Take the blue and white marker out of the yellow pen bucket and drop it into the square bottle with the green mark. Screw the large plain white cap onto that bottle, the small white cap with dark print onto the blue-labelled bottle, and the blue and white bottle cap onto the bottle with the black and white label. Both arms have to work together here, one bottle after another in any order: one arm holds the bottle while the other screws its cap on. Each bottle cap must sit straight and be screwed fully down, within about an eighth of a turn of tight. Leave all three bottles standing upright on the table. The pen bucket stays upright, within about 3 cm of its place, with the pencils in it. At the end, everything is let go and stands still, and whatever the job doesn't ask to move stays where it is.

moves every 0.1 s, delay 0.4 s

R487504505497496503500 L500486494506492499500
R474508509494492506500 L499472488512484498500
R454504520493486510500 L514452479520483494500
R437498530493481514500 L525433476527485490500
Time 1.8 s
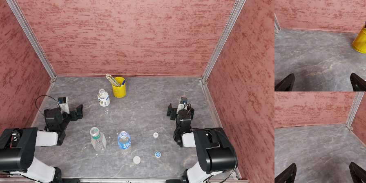C551 R564690387512527595599498488091 L410692385507532595599491496091

R427493535493479516500 L532425474529489485500
R425493534492479516500 L531424473528491481500
R425494531490481516485 L529428470525494477500
R425494528489482516485 L529434467522496474500
R424493526489483516473 L529439463519500472500
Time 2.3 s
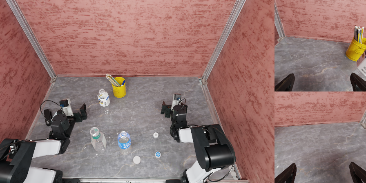C551 R548689394493533594600507505091 L422677377500511599599486501091

R424492524488484515481 L529440461517503470500
R424490523489485514471 L529443458513506468500
R423488522490486514481 L529444456510508467500
R431491523492488511482 L530457456504509470500
R438496525494491509492 L530469458500510473500
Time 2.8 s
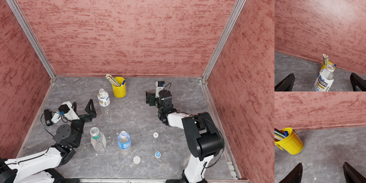C551 R519684408465536587593527526060 L440652363504482598591459489091

R457504522495494506500 L535493460494510482500
R471508519496497503500 L540510460490511490500
R485508510497499502500 L544531462488510501500
R491503505 L544544464489508509500
R493499501 L537555467491505516500
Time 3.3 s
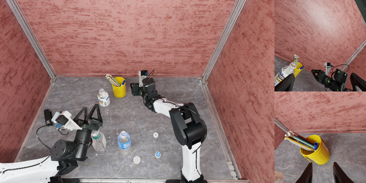C551 R493679419448535578583540538034 L457637344515472595567432469091

R493497501 L532563467493504522500
R493497501 L521569469497503527500
R493497501 L515573470500503531500
R494497501 L506576473503502535500
R497499501 L500575475505502537500
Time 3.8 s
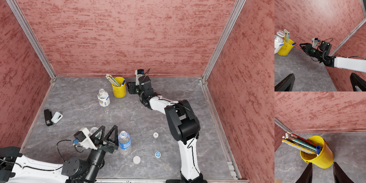C551 R491682421447536577583542537034 L477655328533488594570437467091

L494570482508502537500
L491566487509502537500
L494546501507498527500
L500526511504495515500
L503509511502495506500
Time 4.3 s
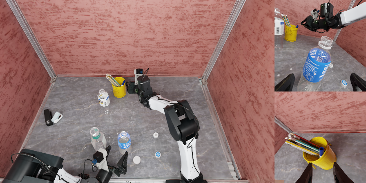C551 R489681421446535576582543538034 L482686316542504590588476460091

L503504508501496503500
L500502503501498503500
L499503502501499503500
L499503502501499503500
L499503502501499503500
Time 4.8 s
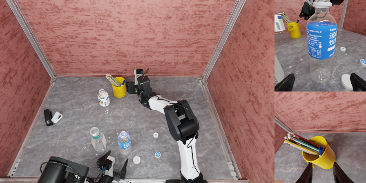C551 R489681421446536576582543538034 L482698316539508592592498461091

L499503502501499503500
L499502502
L499502502
hold
hold
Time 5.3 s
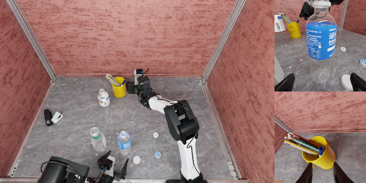C551 R489681421446536576582543538034 L482698317539508592592500461091

hold
hold
hold
R495505508498501501500 L503501503499499500500
R490510515496501501500 L506503507499499502500
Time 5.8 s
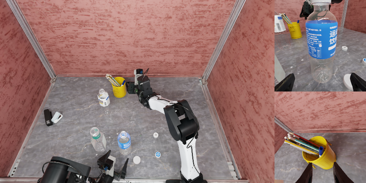C551 R489681421446536576582543538034 L481699317539508592592502461091

R483515524496501502500 L510505516499497502500
R479520526496501501500 L513507523498496502500
R481519521497501501500 L515509529498495502500
R484515515 L515510530498495503500
R491509506 L513509525498497503500
R496503502 L510508520498498503500
R499503499 L507506509
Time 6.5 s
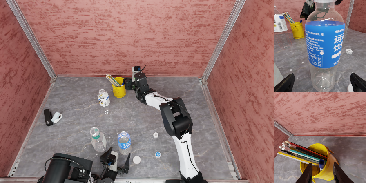C551 R483684431445535576581546537034 L484699325530509595595500470091

R499504499 L505506503499502502500
R499503499 L504505498499503502500
R499503499 L504504498499503502500
R499502499 L504502498499503501500
R499502499 L504502498499503501500
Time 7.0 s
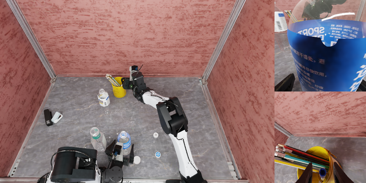C551 R481686433445536576581546537034 L487701333523510597597501476091

L503501499
L502500499
hold
hold
hold
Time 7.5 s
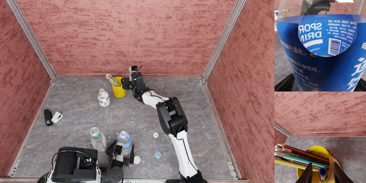C551 R481686433446536576581546536034 L487702333525511596597502474091

hold
L500498500
L499498500
L499498500
hold
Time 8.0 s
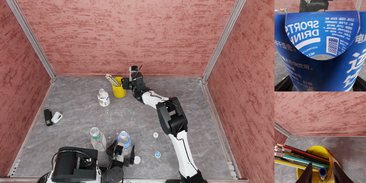C551 R481686433446536576581546535034 L488702333526512596596503473091

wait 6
R500499500
R500498500
hold
R500498500
R500498500
R500497500
R500498500
R500497501
R500497501
R499497501
R499497500
R500498500
hold
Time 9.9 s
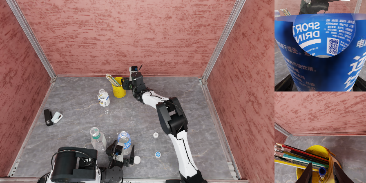C551 R481686432446537576582546535034 L487702333526511596596502473091

hold
R500499500501500500467 L500500500500500500460
R500499500501500500467 L500500500500500500460
R500499500501500500487 L500500500500500500460
R500499500501500500490 L500500500500500500460
R500499500501500501490 L500500500500500500460
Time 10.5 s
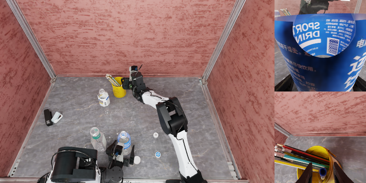C551 R481686433446537576581546535014 L487702333526511596596502473073

R500499500500500501490 L500500500500500500460
R508495499499500495490
R516491498498501489490
R519463497503503482490
R521436495508504477490
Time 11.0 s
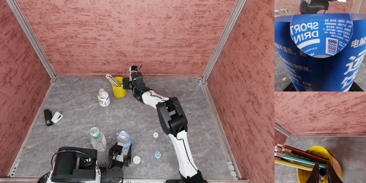C551 R481686433446537576581546535012 L487702333526511596596502473062

R513413489513504474490
R503397483517503474490
R487398467516498477490
R477410455513494479490
R477436439506488482490
R480454430501484483490
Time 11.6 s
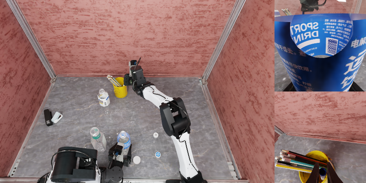C551 R484668432457540581590524536012 L487702333526511596596502473062

R484468421497481485490
R484476415496477487490
R482484410495474489490
R480487409495471491490
R478486410495470493490
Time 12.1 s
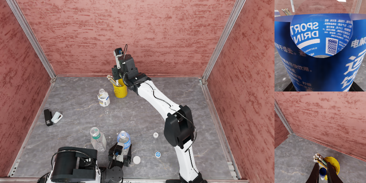C551 R471640411451538578585504552012 L487702333526511596596502473062

R478483411496468495490
R478480411498467497490
R479477410499466498490
R480470411502466502490
R480463413504466505490
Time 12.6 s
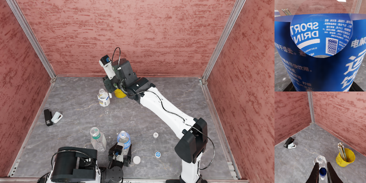C551 R461631379431545557563500577012 L487702333526511596596502473062

R486474423504470506490
R493486431503474505490
R502504453501483502490
R505516472500490499490
R505511487501495500490
